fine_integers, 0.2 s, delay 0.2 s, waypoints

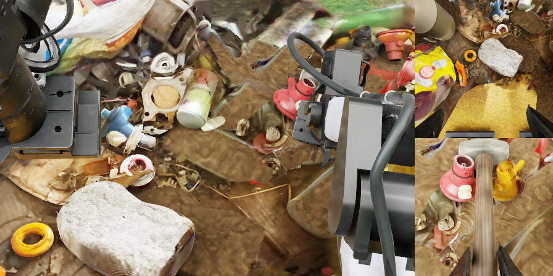R 569 -292 93, 68 -18 -71, -30 -95 -4, 30. L 276 113 348, 48 -1 -88, 0 -100 1, 92. Camera -125 -2 735, 72 -10 -69, -7 -100 6
56884,-29150,9339,27984,-4527,11586,2952,27590,11279,34801,30287,16,7795,9180

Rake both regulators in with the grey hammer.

58066,-29440,13939,27153,-3883,12590,0,27598,11279,34822,30281,19,7809,9180
